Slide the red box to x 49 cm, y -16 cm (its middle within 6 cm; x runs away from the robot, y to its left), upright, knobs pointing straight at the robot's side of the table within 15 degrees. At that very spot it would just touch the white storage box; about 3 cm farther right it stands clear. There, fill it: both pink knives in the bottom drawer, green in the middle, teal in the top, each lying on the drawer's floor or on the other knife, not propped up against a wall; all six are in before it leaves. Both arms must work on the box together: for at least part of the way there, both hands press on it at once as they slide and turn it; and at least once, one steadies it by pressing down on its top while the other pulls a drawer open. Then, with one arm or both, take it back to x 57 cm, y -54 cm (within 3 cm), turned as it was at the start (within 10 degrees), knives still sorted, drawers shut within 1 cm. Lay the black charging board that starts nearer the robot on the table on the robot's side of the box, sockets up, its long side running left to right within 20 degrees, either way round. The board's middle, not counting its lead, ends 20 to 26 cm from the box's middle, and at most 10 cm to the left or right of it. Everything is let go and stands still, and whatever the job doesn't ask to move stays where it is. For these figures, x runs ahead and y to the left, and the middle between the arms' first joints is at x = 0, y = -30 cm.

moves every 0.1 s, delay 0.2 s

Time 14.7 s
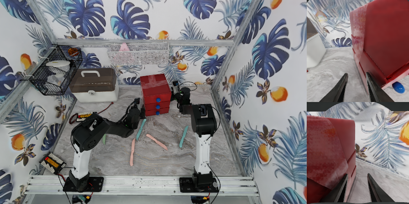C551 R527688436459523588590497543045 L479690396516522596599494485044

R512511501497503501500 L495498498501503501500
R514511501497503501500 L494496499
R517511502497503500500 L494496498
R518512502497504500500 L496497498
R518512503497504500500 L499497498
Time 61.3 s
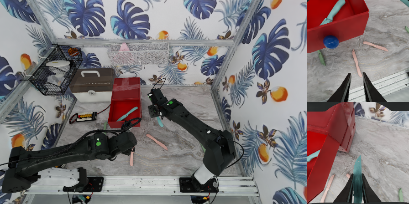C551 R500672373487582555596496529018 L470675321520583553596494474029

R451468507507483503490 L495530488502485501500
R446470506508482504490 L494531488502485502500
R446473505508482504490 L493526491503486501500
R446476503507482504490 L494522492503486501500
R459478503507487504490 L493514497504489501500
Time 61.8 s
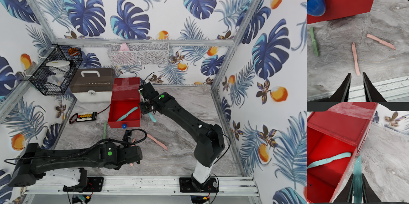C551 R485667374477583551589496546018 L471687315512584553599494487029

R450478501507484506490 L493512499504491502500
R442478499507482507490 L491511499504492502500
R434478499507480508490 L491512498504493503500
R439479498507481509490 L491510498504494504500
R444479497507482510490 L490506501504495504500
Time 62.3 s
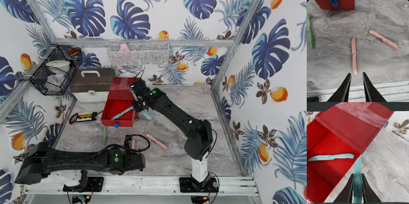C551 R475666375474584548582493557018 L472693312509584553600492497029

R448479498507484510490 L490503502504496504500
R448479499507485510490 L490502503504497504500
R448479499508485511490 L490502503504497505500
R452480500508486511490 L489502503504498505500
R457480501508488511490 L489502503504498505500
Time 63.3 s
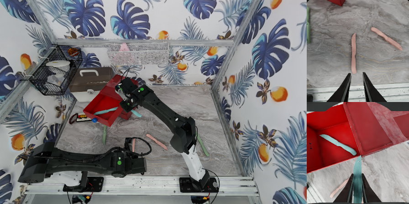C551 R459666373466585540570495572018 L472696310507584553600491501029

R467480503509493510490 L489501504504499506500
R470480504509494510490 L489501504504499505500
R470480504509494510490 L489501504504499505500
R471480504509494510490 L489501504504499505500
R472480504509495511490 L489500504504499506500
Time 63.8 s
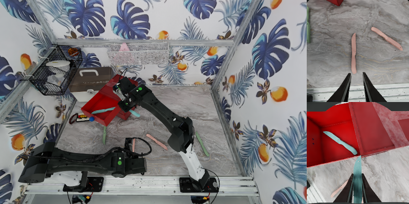C551 R456666373464585538567495574018 L472696310507584553600491501029

R472480504509495511490 L489500504504499506500
R471480504509495511490 L489500504504499505500
R471480504509495511490 L489500503503499505500
R472480504509495511490 L489500503503499505500
R472480504509495511490 L490499502503499505500
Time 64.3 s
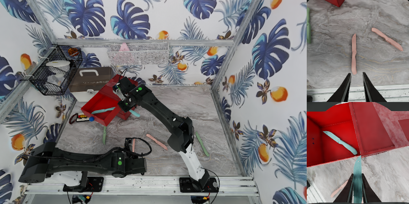C551 R456666373464585538567495574018 L472696311507584554600491502029

R472480504509495511490 L490499502503499505500
R471480504509495511490 L490499502503499505500
R472480504509495511490 L490500503503499505500
R473480505509495510490 L490500503503499505500
R475481506508496510490 L490500502503499505500
R476481506508496510490 L490500502503499505500
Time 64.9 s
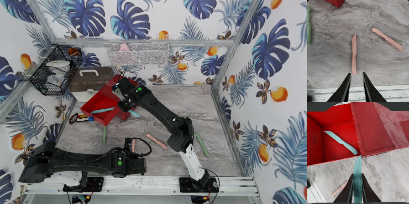C551 R455666372463585538566495575018 L472696311507584554600491502029

R476481507508496510490 L490500502502500505500
R476481507508496510490 L490500503502500505500
R476481506508496510490 L490500503502500505500
R476481506508496510490 L490500503502499505500
R476481507508496510490 L490500502502500505500
R477481507508496510490 L490500502502500505500
R476481507508496510490 L490500503502500505500
R476481506508496510490 L490500503502499505500
R500500500500500500490 L500500500500500500500
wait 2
R498497503 L497500500
R497495504503500502490 L496500500
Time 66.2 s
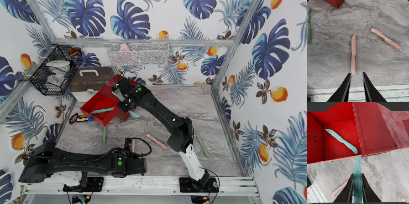C551 R455667371464586536565496576018 L473696311508583555599489502029

R497495504503501502490 L496501500
R497495504503501502490 L496501500
R497494505503501502490 L496500500
R497493505503501502490 L496501500
R497493505503501502490 L497500500
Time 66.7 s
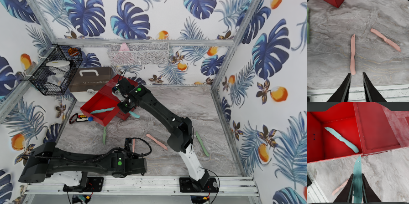C551 R455668370464587535565497576018 L473696311508583555599489502029

R497493505504501502490 L499500500500500501500
R497492505504501502490
R497492505504501502490
R497492505504501502490
R497492505504501502490
R497492505504501502490
R497491505504501502490
R497492504503500502490
R498493503503500502490
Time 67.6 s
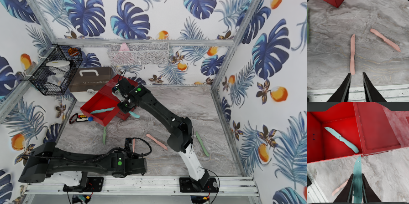C551 R455668371464586535565496576018 L473696311508583555599489502029

R498493503
R498494503
R499494502
R499494502
R499494502
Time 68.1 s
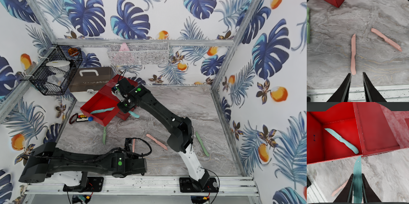C551 R455668371463586536565496576018 L473696311507584555599490502029

R498493502
R498493502 L502499500
R498493502
R498493502
R498493502
R498493502
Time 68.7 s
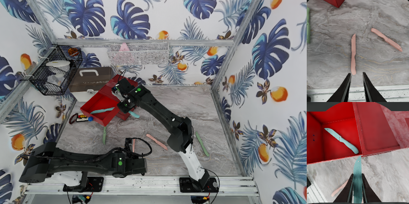C551 R455668371464586536565496576018 L473696311507584555599490502029

R499495501501500501490
R500498501
R500500500500500500490
hold
R500498500
R500498500
R500498500
R500498500
R500498500
R500498500
R500498500
R500498500
R500498500
R500498500
R500498500
R500498500
R500498500
R500498500 L498509512501500500508
L495518524501500501508
L494522527501500502505
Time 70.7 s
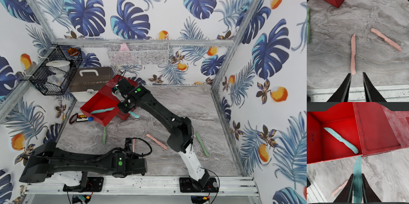C551 R455668371464586536565496576018 L473696311507583555599490502031

R500498500 L492527532501500503500
R500498500 L497527531501502502500
L498525529501502502500
L499524525501503501500
L502521521500504500500
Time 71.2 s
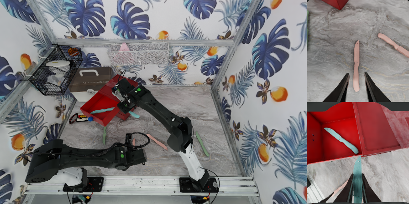C551 R455668371464586536565496576018 L470703320503583556600493505037

L501520518500503499500
L501517515
L501516511
L501515508
L500514506
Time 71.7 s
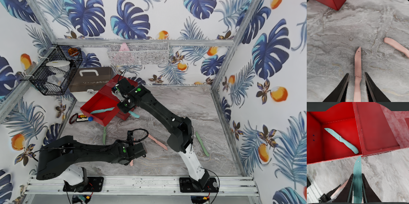C551 R455668371464586536565496576018 L469711329501582557600496503037

L500514505
L499513505
L498514505
L498512504
L498509502
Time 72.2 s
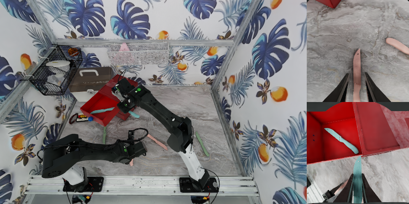C551 R455668371464586536565496576018 L470714331502582557600496502037

L498507501
L497506501
L497506500
L496506500
L496506500
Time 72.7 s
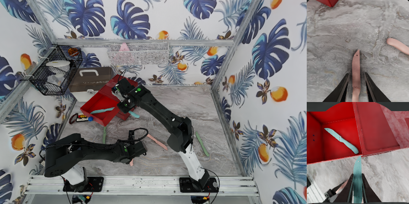C551 R455668371464586536565496576018 L470715332503582557600495502037

L496506500
L496506500
L496506500
L496505500
L498503500
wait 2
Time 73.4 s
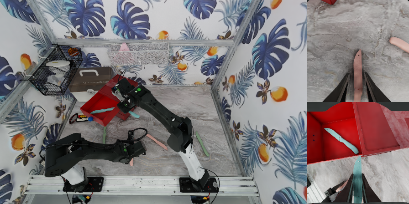C551 R455668371464586536565496576018 L469717332503582556600495502037

hold
R492496503503499504490 L499501500500500500462
R485493506506498507490 L499501500500500500462
R480495507508497509490 L499501499500500500483
R476496509510497511490 L499501499500500500483
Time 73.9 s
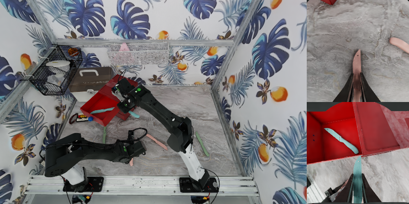C551 R455668371464586536565496575018 L470717332503582557600495502018

R477502509509497511490 L499493499500500500483
R479506509509497511490 L499486499
R481507508508497510490 L498471496
R483505508508498510490 L499457494
R484497507507498510490 L502454496
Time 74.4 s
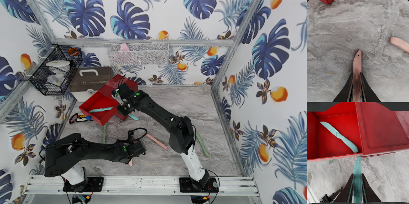C551 R453674372463585538565495576018 L469717332503583556600495502018

R485491506507498510490 L499456488501501499490
R486488506507498509490 L493461477501502501490
R487489505506498509490 L489461469
R487489505506498509490 L490467478
R488489505506498508490 L489465481503499500490
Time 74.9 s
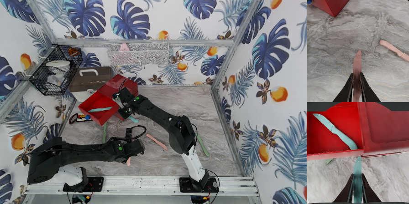C551 R452682372462584539565495576018 L469703327505583556600495499018

R488489505506498508490 L487464479503499501490
R489489504506498508490 L487458474504500501490
R489488504505498508490 L490463482504499499490
R489488504505498507490 L482464484505499500490
R489486504505498507490 L474465484505499501490
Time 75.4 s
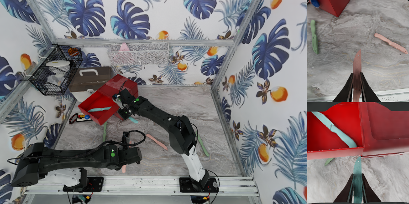C551 R451683373461583539565495576018 L467692317508584554600495494018

R489487504505498507490 L476465484505500501490
R490487504505498507490 L469465491505500500490
R490487504505498507490 L460469498505500500490
R490487504505498507490 L462476501505500501490
R490487504505498507490 L457484507505501502490
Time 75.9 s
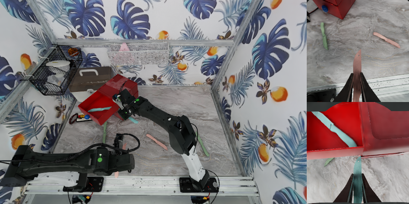C551 R451684373461583539565495576018 L460683310510583555599494492018

R490487504505498507490 L454493512505502505490
R490487504505498507490 L449496516505503505490
R490487504504498506490 L450494516504504504490
R491487503504498505490 L453495514503506504490
R492487503504499505490 L456498513502508504490
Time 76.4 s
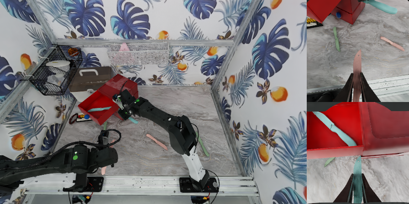C551 R451684373459582540565495576018 L444678314511580558599491493018

R492487503504499505490 L471500507501510505490
R492487503503499505490 L477499509501512504490
R493487503503499505490 L480497512502514502490
R493487503503499505490 L473496519503512500490
R493487503503499505490 L479494524505516500490
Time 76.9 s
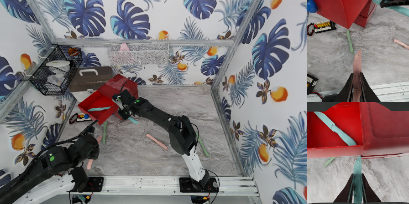C551 R450684373459582540565495576018 L426678319507580559600495495018

R493487503503499505490 L489493531506522500490
R493487503503499505490 L497491535507524499490
R493487503503499505490 L501491543508523499490
R493488503503499504490 L503489548510520499490
R495489503503499503490 L502485551512516499490
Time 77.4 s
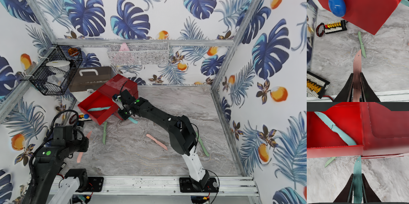C551 R450683373458581540564495576018 L411680328506582556600496495018

R496490503503500503490 L502481543513512500490
R497490503503500502490 L500477540513508500490
R498491503503500502490 L500475537513507500490
R498491503503500502490 L499475536513505500490
R499492503 L499477532512504500490
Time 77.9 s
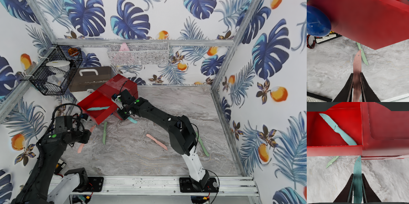C551 R449682373456580540564496577018 L410684340515583553598494482018

R500492503 L500479528511504500490
R500492503 L500478525510504499490
R500493503 L500478523510503499490
R500493503 L500479522510503499490
R500493503 L501480521509503499490
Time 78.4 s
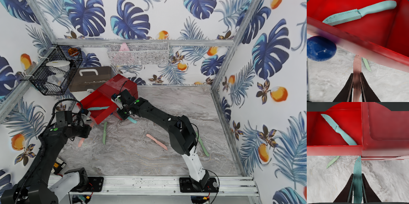C551 R448682373455580540563496577018 L409683347516582555598495479018

R501493503 L501480521509503499490
R501493503 L501480518509503499490
R500493503 L502479515509502500490
R500492503 L502480513509502500490
R501493503 L503480512508502500490
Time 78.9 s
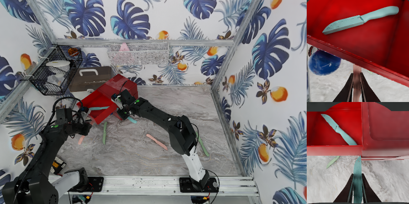C551 R448682373455580540563496577018 L408683350517581556597494478018

R500492503 L503480512508502500490
R500493503 L503481511508502499490
R500492503 L503481511508502499490
R500492503 L503482511508502499490
R501493503 L503482511508502499490
R501492503 L503482510507502499490
R501493503 L503482510507502499490
R500492503 L503482510507502499490
R501493503 L503482510507502499490
R501493503 L503482510507502499490
R500493503 L503482510507502499490
R501493503 L503484509506502500490
R501493503 L502487507506501500490
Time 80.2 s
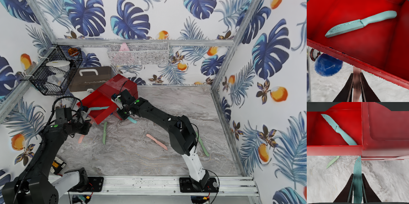C551 R448682373455580540563496577018 L408682351518580557597495477018

R501493503 L502487507506501500490
R501493503 L502487507506501500490
R501493503 L502487507506501500490
R501493503 L502487507506501500490
R501493503 L502487507506501500490
R501493503 L502487507506501500490
R501494503 L501488507505501500490
R502496502 L501491505504501500490
R502498501 L501493504504501500490
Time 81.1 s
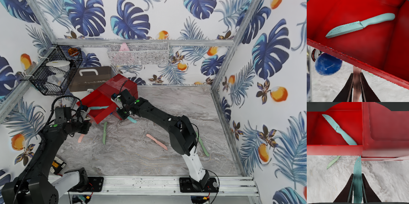C551 R448681373454579541563496577018 L408681352518579558597495477018

R502500501 L501494504503501499490
R502501501 L501494503503501499490
R503501501 L502494503503501499490
R503501501 L503494503503501499490
R503501501 L503495503503501499490
R502501501 L502494504503501499490
R502501501 L502494503503501499490
R503501501 L502495503503501499490
R502501501 L502494503503501499490
R502501501 L502495503503501499490
R514502492 L502500499503501499490
R526502484 L501506495503501499490
R538501479499501498490 L498510488503501500490
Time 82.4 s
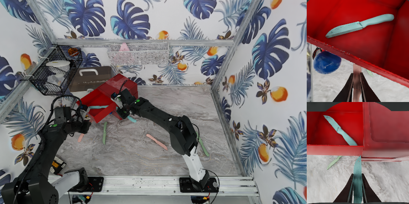C551 R447680374453578542563496577018 L408680352517579559597496477018

R546503477497502496490 L496515482
R537511485495502494490 L496511486
R540516490493502492490 L495508485
R544517493492503491490 L494510481
R552518491490503490490 L492512476
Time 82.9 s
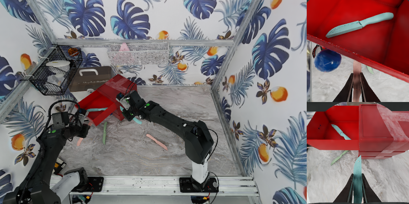C551 R457670368448571547563495577018 L407682348517577561597496477018

R555512489490503491490 L494520476498502499490
R555510487490502491490 L496529478495502500490
R555514485489501490490 L498536480494502500490
R541523484488500489490 L500533483493502499490
R540525484487500489490 L500545483490501499490
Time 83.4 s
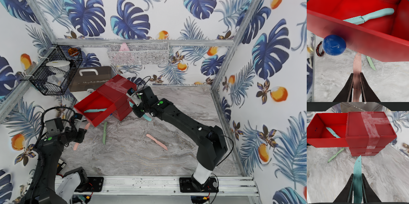C551 R470663370449569552567494574018 L403683343517575564597498477018

R543526484486500489490 L500553485488501499490
R550523483485501490490 L500564484486500499490
R542523484486501490490 L500553484487499499490
R541521483486501491490 L500546485489499499490
R541522481485500491490 L499541486491498501490
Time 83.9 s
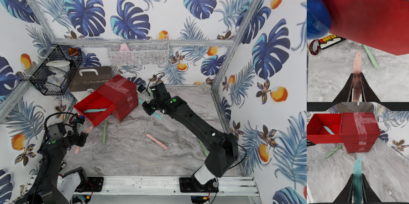C551 R486656370452569554569492572018 L402694341518576562597498475018

R545521481485500491490 L499544486491498501490
R538521482485500492490 L499542483489498500490
R533520482486500492490 L499539483489498500490
R528521482485499493490 L499535484490498500490
R527520483485499494490 L500536483490498500490
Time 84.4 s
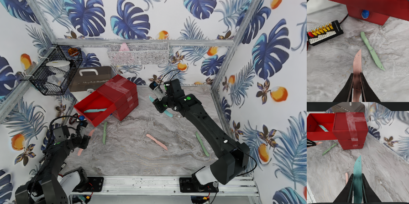C551 R500651370455570556571490570018 L402702341518577561597498475018

R526516484486500495490 L501535481490498500490
R522514484487500495490 L501533481490498500490
R514516484487499495490 L501530480490498500490
R512518484487499496490 L502531480489498500490
R511520485487499496490 L502533479489498500490
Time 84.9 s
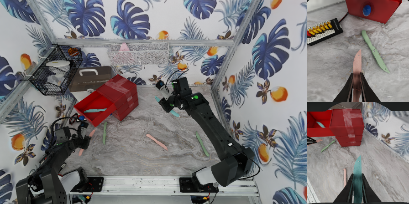C551 R508650369457571555571490569018 L402706342518577562597498474018

R512520485487500496490 L502535478488498499490
R512519485487500496490 L502536478488498499490
R512519486487500496490 L502535478489498499490
R511519486487500496490 L503532478489498500490
R509519486487500496490 L503528478489498500490
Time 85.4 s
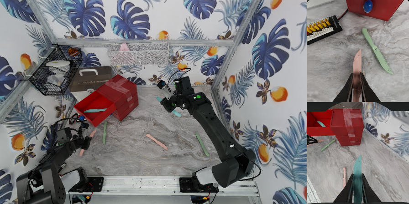C551 R510649368456572554571490570018 L401709343518577562597498474018

R507520486487500497490 L503526479489498500490
R506520486487500497490 L502526478489497499490
R506520486487500497490 L503526477488498499490
R507520487487500497490 L503527476488498499490
R507520487487500497490 L504527476488498498490
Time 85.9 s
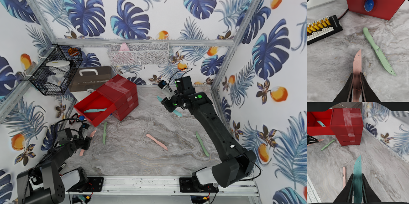C551 R510649368457572554571490570018 L401710343517576563597500474018

R507520487487500497490 L504527476488498498490
R506520487487500497490 L505527475488498498490
R506520487487500497490 L505527475488498498490
R505520487488500497490 L505527475488498498490
R504519489489500497490 L505526476488498498490
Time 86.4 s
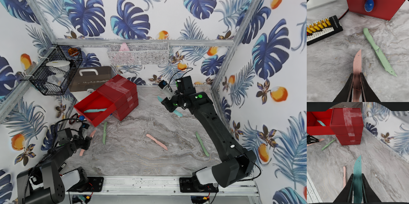C551 R511649368456573553570491570018 L401710343517576563597500474018

R503518491491500497490 L505526476488498498490
R502516493492501497490 L505526476488498498490
R502515494493501497490 L504526476488498498490
R502515495493501497490 L504526476488498498490
R503515495493501497490 L505526476488498498490
